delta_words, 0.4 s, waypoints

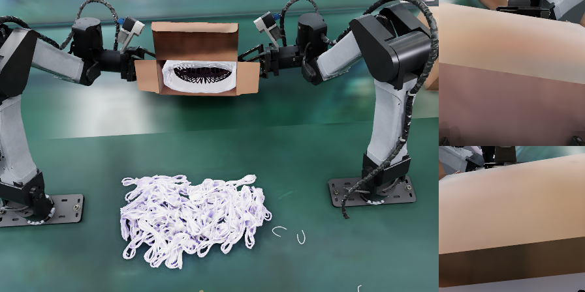R 48 701 573, -99 12 -4, 3 60 80, 88. L -170 709 574, 99 11 -4, 3 -61 -79, 85. Camera 809, -1 90 43, 100 2 0

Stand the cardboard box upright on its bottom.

R left 10 up 45 near 30 tipnear 14 tipleft 4 close 1 L right 10 up 50 near 40 tipnear 13 ccw 3 tipright 5 open 1
